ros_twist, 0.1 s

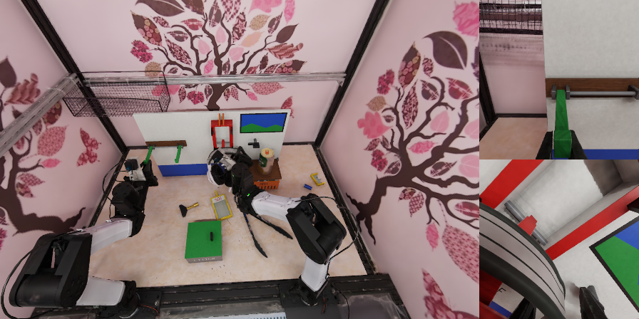R 470 -77 246, 100 2 0, 1 -61 79, 39. L 435 285 234, 100 1 9, 1 -100 0, 12. Camera -73 -51 817, 66 -4 -75, -5 -100 1

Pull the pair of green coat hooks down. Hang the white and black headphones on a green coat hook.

right_twist: {linear: {x: 0.000, y: 0.000, z: 0.000}, angular: {x: 0.00, y: 0.00, z: 0.00}}
right_gripper: {position: 0.000}
left_twist: {linear: {x: 0.000, y: 0.000, z: 0.000}, angular: {x: 0.00, y: 0.00, z: 0.00}}
left_gripper: {position: 0.011}
